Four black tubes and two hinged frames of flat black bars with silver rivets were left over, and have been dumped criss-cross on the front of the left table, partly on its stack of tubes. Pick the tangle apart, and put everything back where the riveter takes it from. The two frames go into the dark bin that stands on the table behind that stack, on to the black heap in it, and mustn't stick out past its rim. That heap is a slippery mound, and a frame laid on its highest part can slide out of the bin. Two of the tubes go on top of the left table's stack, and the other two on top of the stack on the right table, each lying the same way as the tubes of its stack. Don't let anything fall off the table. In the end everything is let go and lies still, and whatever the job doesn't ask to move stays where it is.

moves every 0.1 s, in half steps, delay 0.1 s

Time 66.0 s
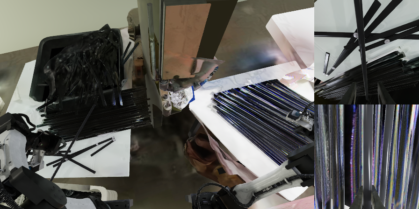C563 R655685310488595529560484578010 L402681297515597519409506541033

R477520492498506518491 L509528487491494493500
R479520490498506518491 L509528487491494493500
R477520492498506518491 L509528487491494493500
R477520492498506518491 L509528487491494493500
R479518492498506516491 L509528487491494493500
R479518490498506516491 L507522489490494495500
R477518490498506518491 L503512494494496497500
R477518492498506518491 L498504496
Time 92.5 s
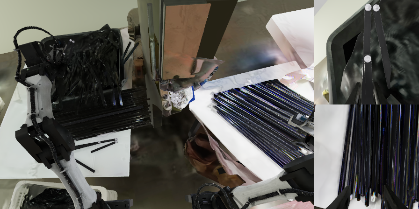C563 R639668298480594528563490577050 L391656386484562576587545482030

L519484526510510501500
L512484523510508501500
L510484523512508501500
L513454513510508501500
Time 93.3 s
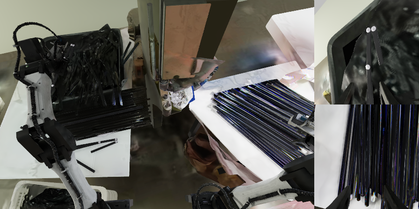C563 R639668298480594528563490577050 L394653385485565575587544479039

L532430443501518510500
L532420443503522512500
L534426439503524512500
L540442426497526512500
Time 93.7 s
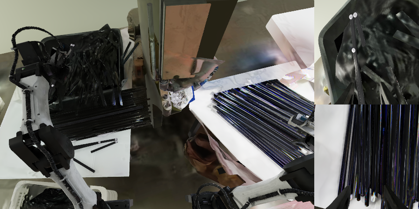C563 R639668298480594528563490577050 L398652374488572569585543470039

L534448441499522510500
L530446441499524508500
L531452437499526508500
L534460421493528507500
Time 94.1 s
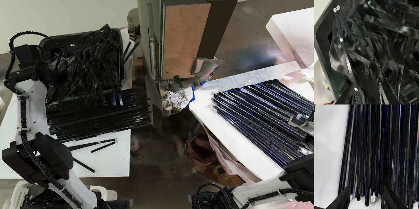C563 R639668298480594528563490577050 L403651363491577563581543459039

L529456437499524508500
L528454439499524506500
L531460433497526506500
L532466421493528505500
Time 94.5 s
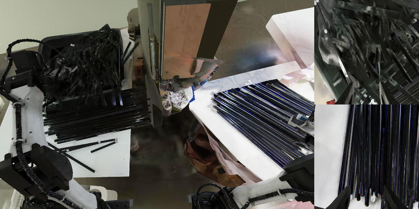C563 R639668298480594528563490577050 L407651351493583556575541449039

L529466437498524504500
L527470434496526504500
L527476430494528501500
L531486417490530501500
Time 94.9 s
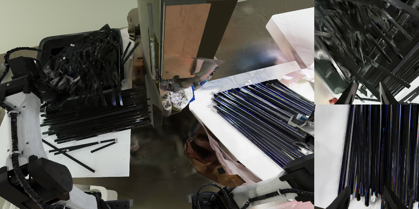C563 R639668298480594528563490577050 L410651340496587548570537439039

L527480434496526500500
L527484436496528500500
L525492434494532499500
L524502420488534497500
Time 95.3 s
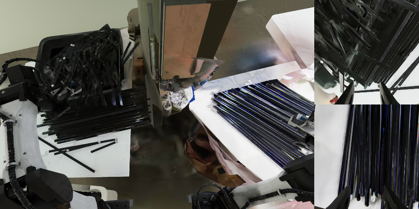C563 R639668298480594528563490577050 L412653328499592540563532429039

L520512418486536497500
L518518419486536495500
L518520425488536495500
L511530435489536493500
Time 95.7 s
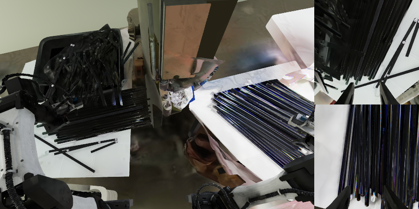C563 R639668298480594528563490577050 L412659315504596527553521418039

L504538444489538493500
L499546448489538491500
L496556457489536491500
L494566465489532491500
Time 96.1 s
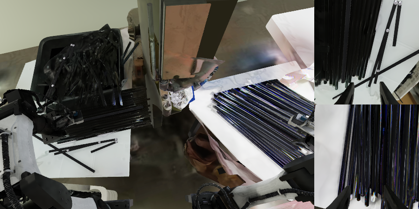C563 R639668298480594528563490577050 L411667305510598516541511409039

L492570475489530491500
L489554487493524493500
L488544497498518496500
L490538501502514498500
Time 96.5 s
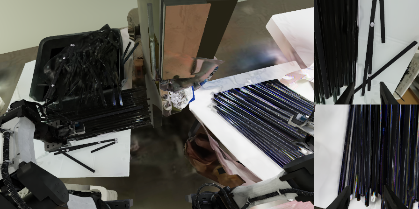C563 R639668298480594528563490577050 L411677299516598506531500405039

L494540501502512498500
L494538503502510498500
L491532505502508500500
L491520505504506500500
